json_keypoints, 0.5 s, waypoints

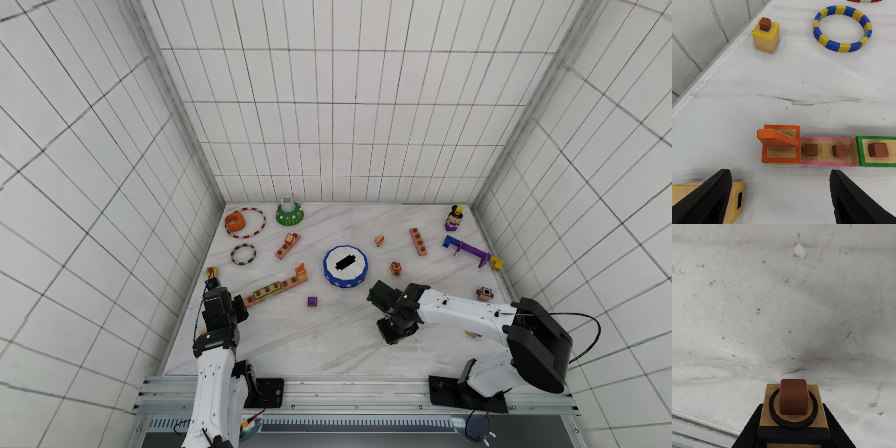R 148 -111 50, 1 3 -100, 41 -91 -2, 31. L 215 394 94, 63 34 -69, 48 -88 0, 62. Camera -129 61 893, 65 0 -76, 0 -100 0
{"right": {"points": [146.4, -114.5, 170.2, 137.7, -87.4, 50.9, 158.5, -133.6, 49.6]}, "left": {"points": [139.2, 352.5, 177.3, 235.1, 357.5, 94.4, 195.7, 429.7, 94.0]}}

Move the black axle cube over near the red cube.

{"right": {"points": [230.8, -146.3, 179.6, 225.4, -136.7, 59.7, 234.8, -154.4, 59.5]}, "left": {"points": [139.2, 352.5, 177.2, 235.1, 357.2, 94.2, 195.5, 430.0, 93.8]}}
